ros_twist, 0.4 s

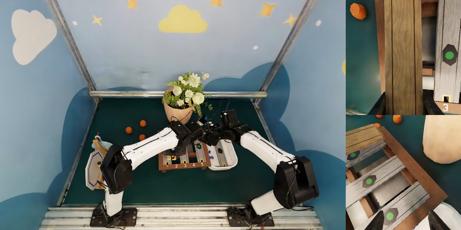R 352 -112 153, 37 60 -71, 85 -53 -1, 60. L 263 54 151, 29 19 -94, 6 -98 -18, 43. Camera -125 58 890, 64 -1 -77, 0 -100 2

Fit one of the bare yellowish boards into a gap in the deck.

right_twist: {linear: {x: 0.000, y: 0.000, z: 0.000}, angular: {x: 0.00, y: 0.00, z: 0.00}}
right_gripper: {position: 0.061}
left_twist: {linear: {x: 0.003, y: -0.009, z: -0.011}, angular: {x: 0.00, y: 0.00, z: 0.00}}
left_gripper: {position: 0.000}
